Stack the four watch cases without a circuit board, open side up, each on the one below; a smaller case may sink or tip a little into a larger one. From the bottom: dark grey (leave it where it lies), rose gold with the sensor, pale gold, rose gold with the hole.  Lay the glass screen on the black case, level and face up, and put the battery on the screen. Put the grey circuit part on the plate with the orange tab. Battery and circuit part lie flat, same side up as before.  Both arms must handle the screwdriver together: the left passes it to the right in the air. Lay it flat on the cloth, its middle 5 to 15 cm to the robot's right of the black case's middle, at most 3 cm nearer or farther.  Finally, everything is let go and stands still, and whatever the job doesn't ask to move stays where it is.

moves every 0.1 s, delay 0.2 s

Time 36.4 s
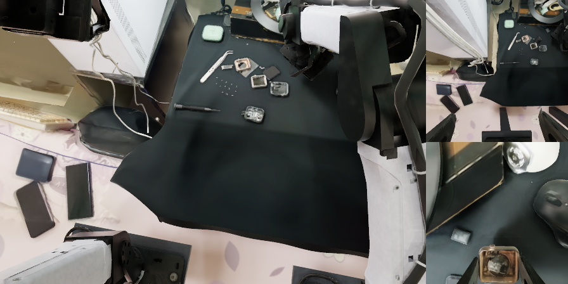C569 R545660360531591529564502423043 L453569316508589545598501480092

R475479484500499500500
R478489482500500499500
R480491482500500499500
R486485491
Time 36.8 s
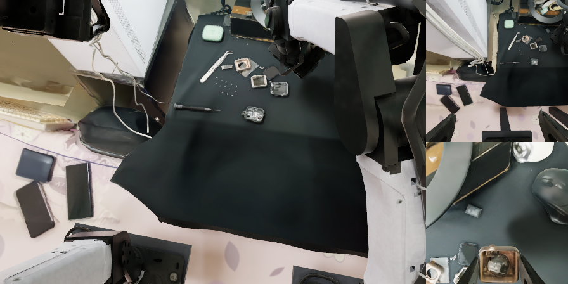C569 R536658353530592526567498426043 L453569316508589545598501480092

R490485497504501500500
R494486501505502500500
R495488502504501499500
R495488503505501499500
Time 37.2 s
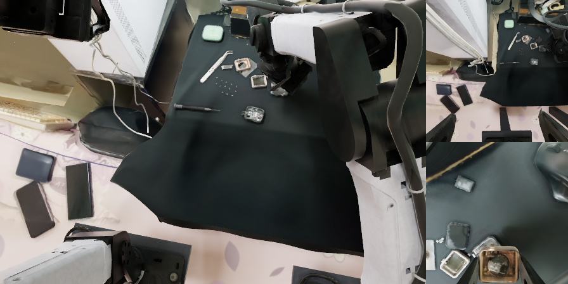C569 R531662347530593522568495427043 L453569316508589545598501480092

R494490503504501499500
R495491502503501499500
R496492503503501500500
R497494502503501499500
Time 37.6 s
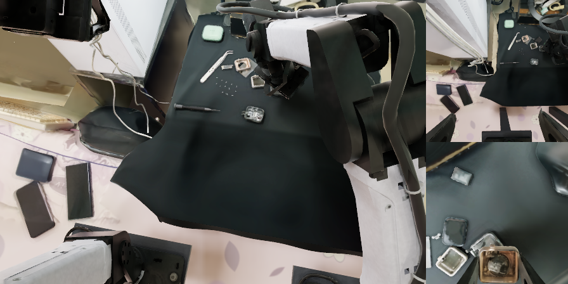C569 R529663346531593522569495428043 L453569316508589545598501480092

R497496501
R497496502
R499495503
R501494503
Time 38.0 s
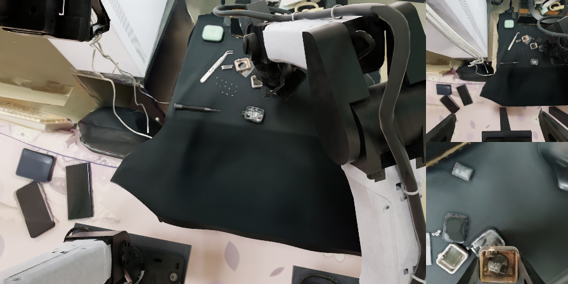C569 R528663345530593523569495428043 L453569316508589545598501480092

R501494503
R501494504
R501493504
R500493504
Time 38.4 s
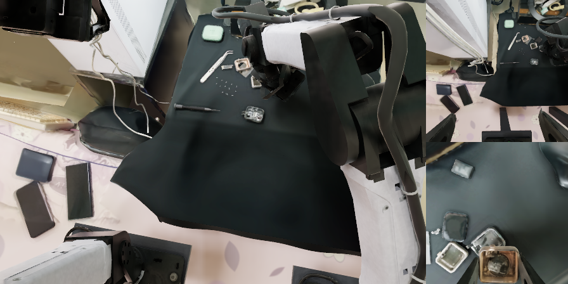C569 R528664345531592523569495427043 L453569316508589545598501480092

R500494504
R500494503
R499494503
R499495503
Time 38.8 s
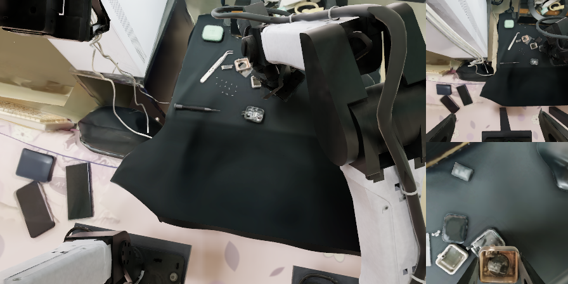C569 R529663345532592523568495427043 L453569316508589545598501480092

R499495503
R499495503
R499495503
R499495503
R499495503
R499495503
R499496502
R499497502
hold
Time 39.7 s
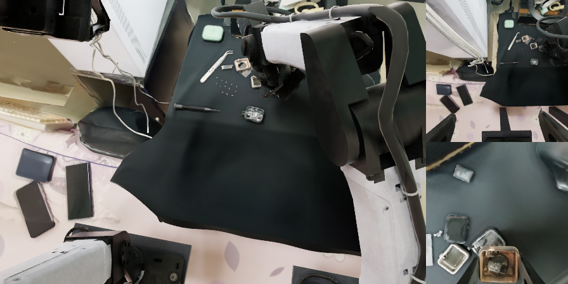C569 R528662346532592524568496427043 L453569316508589545598501480092

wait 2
R497503506502499501500
R495506511504499502500
R495507510504499502500
R497512505
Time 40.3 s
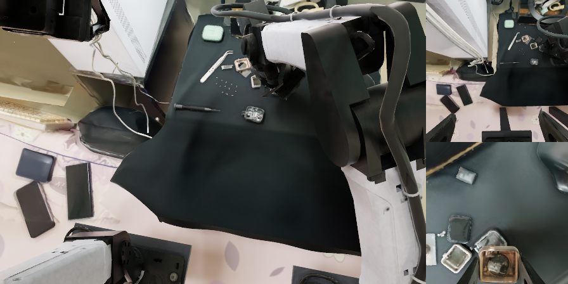C569 R528662348531591527568499427043 L453569316508589545598501480092

R498516501
R498520499
R499521498
R499524496497499499500
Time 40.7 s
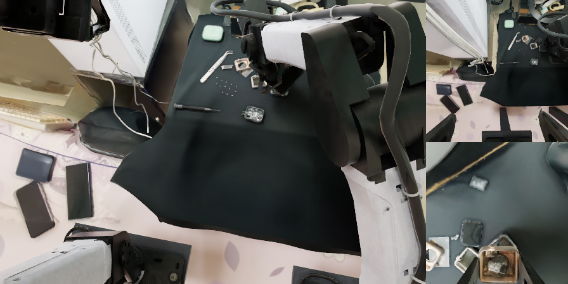C569 R527661351530590531568503427043 L453569316508589545598501480092

R500526494496499499500
R501529493495499499500
R502531492495499499500
R502529492495499499500
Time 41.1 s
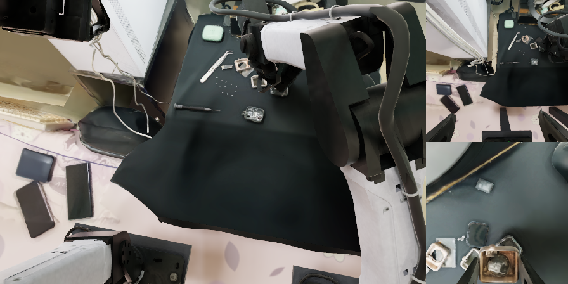C569 R526661352529590533568505427043 L453569316508589545598501480092

R502527490494499499500
R503526489494500499500
R503526490494500499500
R503526490494499499500
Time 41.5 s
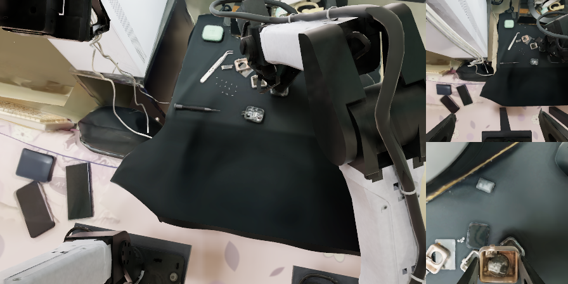C569 R526662352529590534568505427043 L453569316508589545598501480092

R502526490494499499500
R502521491495499499500
R501512495497500499500
R500504498
hold
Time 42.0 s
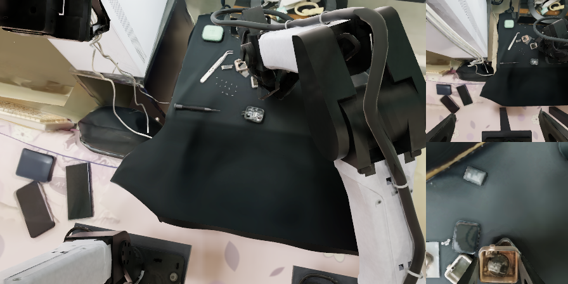C569 R527668350530591529568501427043 L453569316508589545598501480092

hold
hold
R500500500500500500517
R500500500500500500517
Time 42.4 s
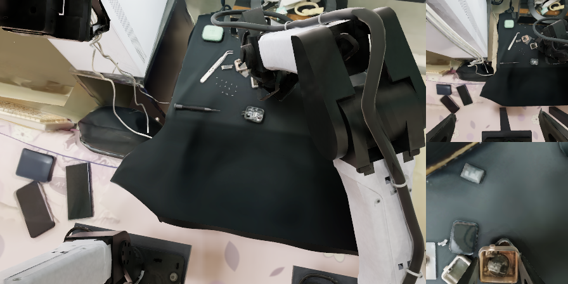C569 R527668350530591529568501427047 L453569316508589545598501480092

R500500500500500500509
hold
hold
hold
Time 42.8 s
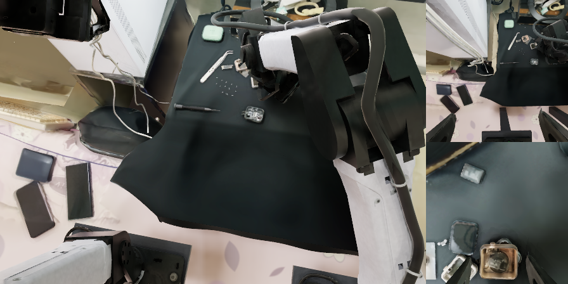C569 R527668350530591529568501427059 L453569316508589545598501480092

R498486505503500501500
R497471510505500502500
R496463512507500503500
R496448512508500503500 L506507503500503500461
R496436511509500503500 L511514507500506500461
R503438498507496503500 L518522511501510500483
R509447485505492502500 L524526513501513500500
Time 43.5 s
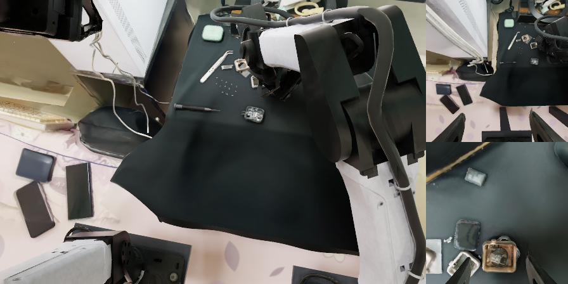C569 R527662350530591530568502427059 L454571317509589544598501479054

R514461473501489501500 L526526511501514500500
R517470468499488500500 L527526511501515499500
R521473467499488500500 L529527512501516499500
R521471467499488500500 L530529513500517499500
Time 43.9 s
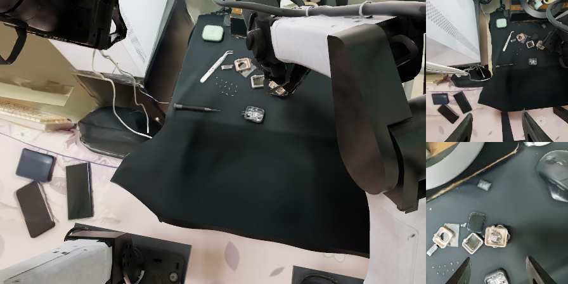C569 R528649344526590535575505433059 L461580322514589543595501468054

R520469468500487501500 L531532513500518499500
R519470468500487501500 L530534513499518499500
R518472467500487501500 L531533512499518499500
R518474466499486501500 L531533513499518499500
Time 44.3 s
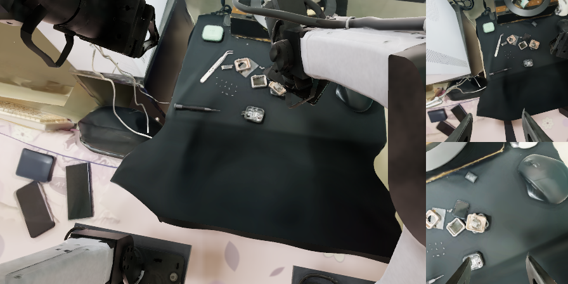C569 R535642333522591535582503442059 L469590327521589542589501454054

R518475465499486500500 L532533513500518499500
R518476464498486500500 L531533512500518499500
R517477462498486500500 L531534511499518499500
R517478462498486500500 L531534511499519499500
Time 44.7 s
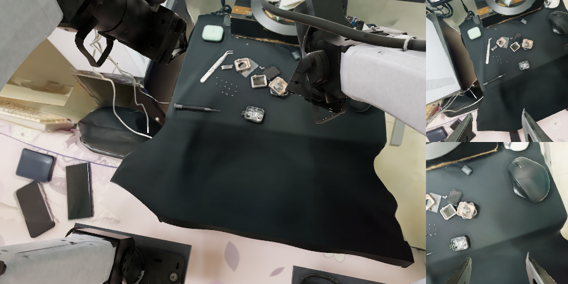C569 R541634323517591537588502453059 L478601332527588538580501440054

R517479462498486501500 L531534511500519499500
R511487474499489501500 L532533511500519498500
R505494485500493501500 L532533511500519498500
R500501490499495501500 L532533511499519498500
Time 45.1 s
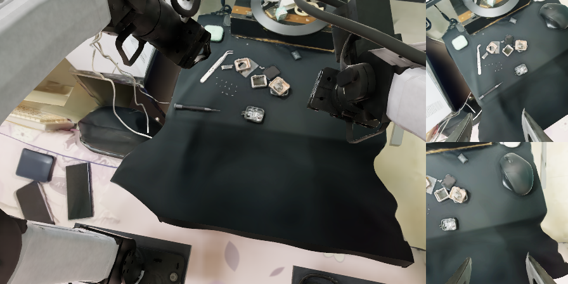C569 R546627314514592537593501463059 L487612337533588534570501428054

R501502490 L532533511500519499500
R501501491 L533530514501519498500
R502501491 L534525517503519497500
R502499494 L535522520504519497500
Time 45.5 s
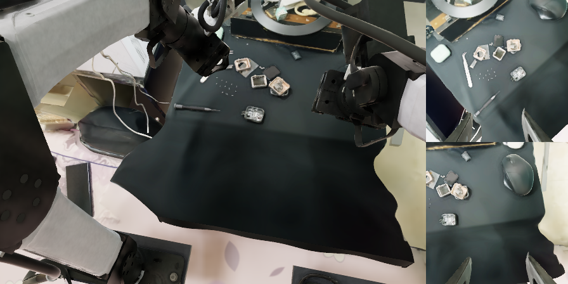C569 R546628313512592537594501467059 L495626340537590524557499418054

R501498496 L536521520504519496500
R500499498 L536521520504519496500
L535523520504519496500
L534525520504519496500
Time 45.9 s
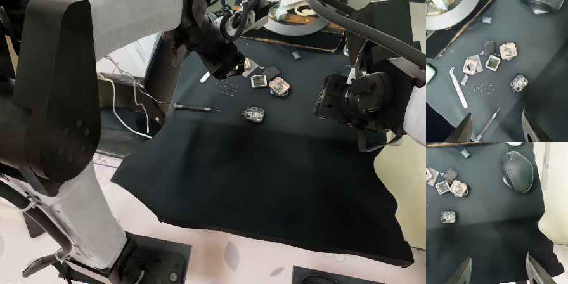C569 R546627312511592537594502467059 L503636345541589518543498410054

L534526519504519496500
L529527516503519496500
L524524513504517496500
L519520511504515496500
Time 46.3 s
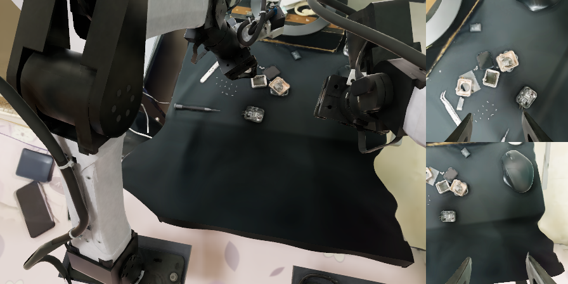C569 R546627311511592537595502467059 L510648349544589511528498404054

L517516510504513496500
L517511510504512495500
L515509509503510495500
L514507508503509496500
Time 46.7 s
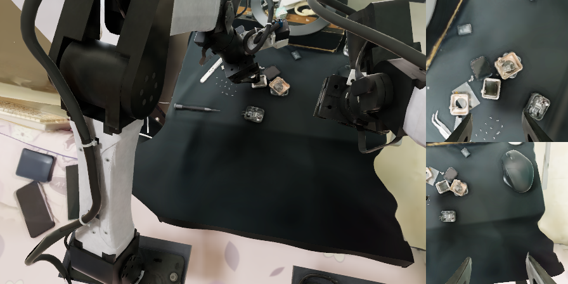C569 R546627311511592537595502467059 L513656351545589507517499402054

L513506507503508496500
L512506506502507496500
L512506506502507496500
L511506506502507496500
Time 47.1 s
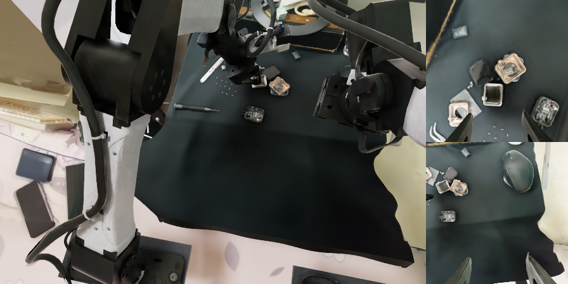C569 R546627311511592537595502467059 L514658352546589505513499401054

L510504505502506496500
L510502505502505496500
L509499505502504497500
L509498506502503497500
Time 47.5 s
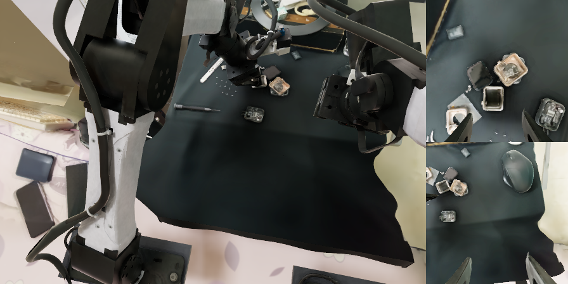C569 R546627311511592537595502467059 L514661352547588504510499400054

L509498505502503497500
L509499504501503497500
L507499503501503497500
L506500501
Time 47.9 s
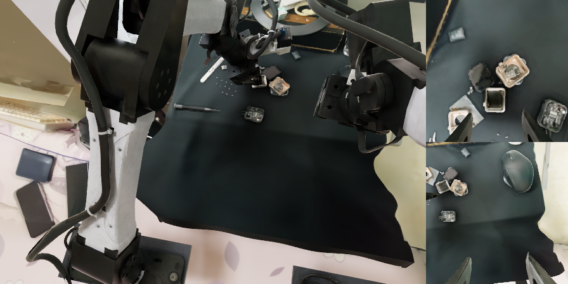C569 R546627311511592537594502467059 L515660353548588504508500400054

L504500500
L502499500
hold
hold
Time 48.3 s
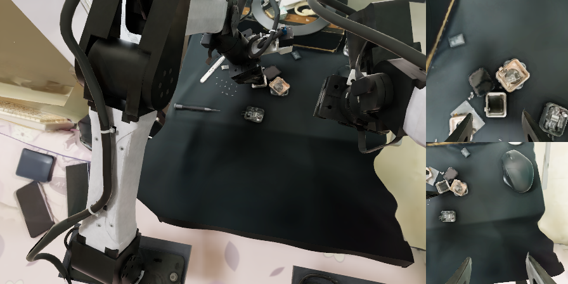C569 R546627311511592537594502467059 L516660353549587503506500400054

hold
L502508502
L503514503
L502516501
L501517498
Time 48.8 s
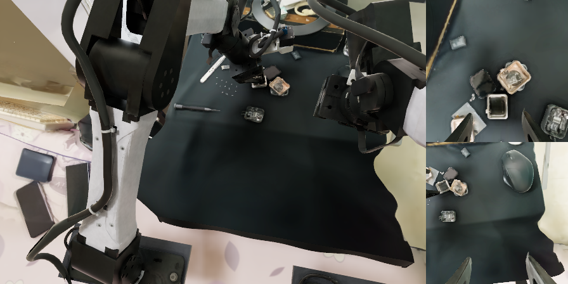C569 R546627311511592537594502467059 L517662355550586505506502400054

L501513500
L501511500
L501510500
L500507499
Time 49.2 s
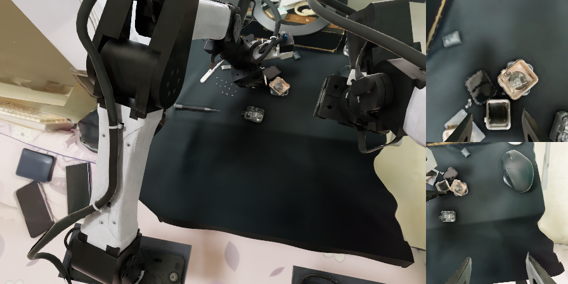C569 R546627311511592537594502467059 L518667354550587504506501400054

L500506499
L500506500
L499508499
L499510499
